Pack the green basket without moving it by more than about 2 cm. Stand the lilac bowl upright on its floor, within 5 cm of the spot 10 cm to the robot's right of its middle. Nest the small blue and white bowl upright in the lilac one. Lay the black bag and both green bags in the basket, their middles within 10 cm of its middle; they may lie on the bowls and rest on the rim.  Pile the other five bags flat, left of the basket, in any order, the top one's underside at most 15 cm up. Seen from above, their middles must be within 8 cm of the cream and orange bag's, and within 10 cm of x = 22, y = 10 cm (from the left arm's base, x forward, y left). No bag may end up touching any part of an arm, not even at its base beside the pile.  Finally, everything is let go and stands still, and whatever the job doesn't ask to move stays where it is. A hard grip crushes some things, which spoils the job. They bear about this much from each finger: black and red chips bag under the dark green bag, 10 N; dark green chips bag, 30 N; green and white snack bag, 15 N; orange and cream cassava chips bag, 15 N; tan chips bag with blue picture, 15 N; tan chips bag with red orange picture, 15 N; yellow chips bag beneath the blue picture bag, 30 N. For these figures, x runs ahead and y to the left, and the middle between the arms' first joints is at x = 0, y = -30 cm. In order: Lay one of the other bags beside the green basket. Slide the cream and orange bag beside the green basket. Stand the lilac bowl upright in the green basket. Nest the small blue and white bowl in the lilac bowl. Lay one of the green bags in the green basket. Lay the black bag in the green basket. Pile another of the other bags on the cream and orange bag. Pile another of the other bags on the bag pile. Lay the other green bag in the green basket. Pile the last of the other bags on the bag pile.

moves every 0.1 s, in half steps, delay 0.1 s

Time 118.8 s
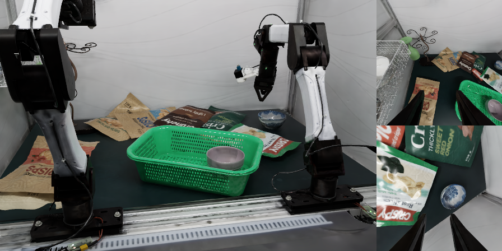C520 R575589558499596530534472590042 L430518483491551585599500510056

R526570532500496511500
R529568527500498511500
R521554524501496508500
R513546521501496508500
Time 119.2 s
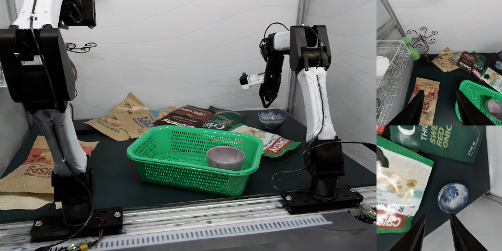C520 R581597561498596530534473590042 L430518483491551585599500510056

R510540520501496508500
R508542514499498509500
R511542511498500510500
R510542509498500510500
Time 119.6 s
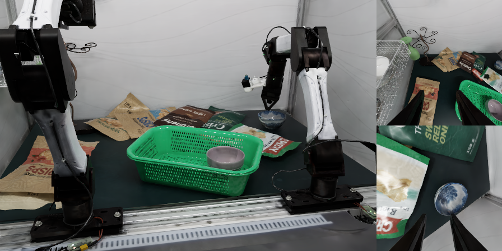C520 R583599563497595531534471590042 L430518483491551585599500510056

R508540508498500510500
R508540508497498508500
R505538507497498508500
R502534506497498508500
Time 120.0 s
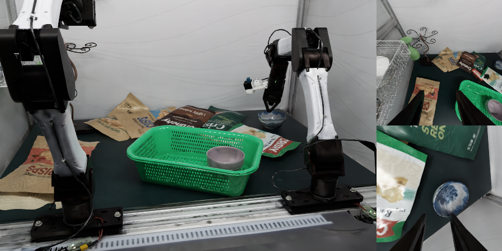C520 R585602564497595532534471590042 L430518483491551585599500510056

R501530502497500508500
R500526500497500508500
R500528500495500509500
R500526500495500509500
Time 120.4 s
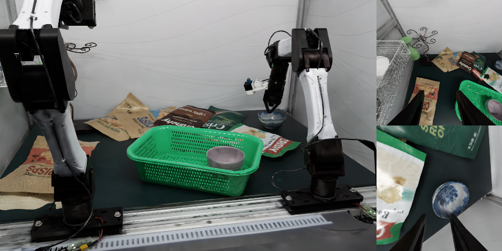C520 R585603565496595532534471590042 L430518483491551585599500510056

R498524501495500509500
R498524501497500508500
R498522501497500508500
R498522501497500508500
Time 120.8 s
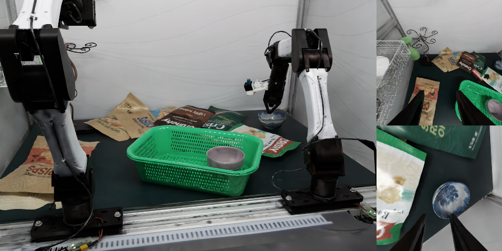C520 R585603565496595532534471590042 L430518483491551585599500510056

R498522501497500508500
R498522501497500508500
R498522501497500508500
R500520500496500506500
R499516498
R499510498
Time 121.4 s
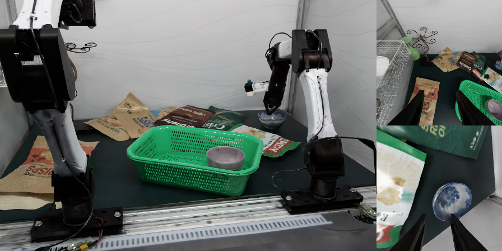C520 R585605565494595531535473590042 L430518483491551585599500510056

hold
hold
hold
R500520500
R503534501
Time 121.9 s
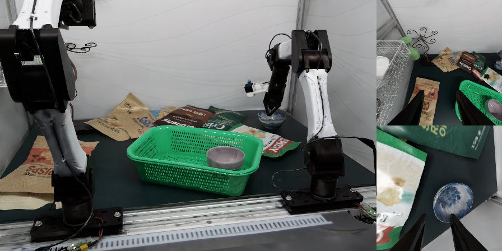C520 R585606565493595530535474590042 L430518483491551585599500510056

R505544502
R505534507
R506526508
R504518509
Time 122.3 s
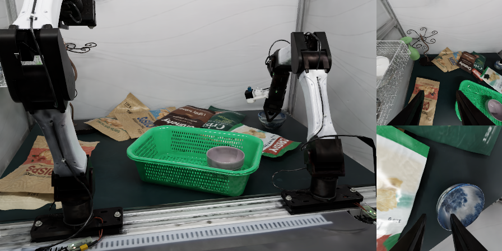C520 R585612564493596529535475590042 L430518483491551585599500510056

R503516507
R503518507
R502520506
R502520506
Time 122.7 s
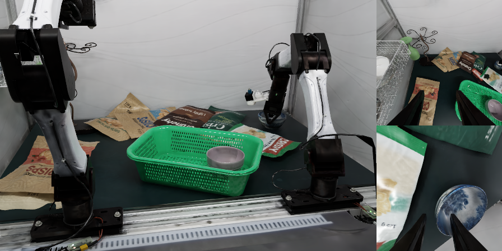C520 R586615565493595530535474590042 L430518483491551585599500510056

R502520504
R503512503
R503508501
hold
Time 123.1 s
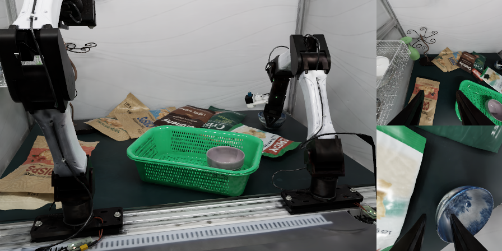C520 R586617566493595530535474590042 L430518483491551585599500510056

hold
hold
hold
R500502500500500500460
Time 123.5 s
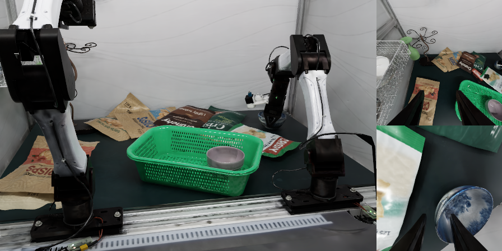C520 R586617566493595530535474590042 L430518483491551585599500510056

R500502500500500500460
R500500500500500500481
hold
hold
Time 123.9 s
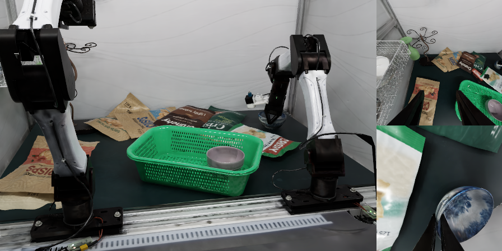C520 R586617566493595530535474590006 L430518483491551585599500510056

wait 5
R499472498
R499442498
R490406476
R481372458504502500496
R470374439507504501496
R466378428511506500496
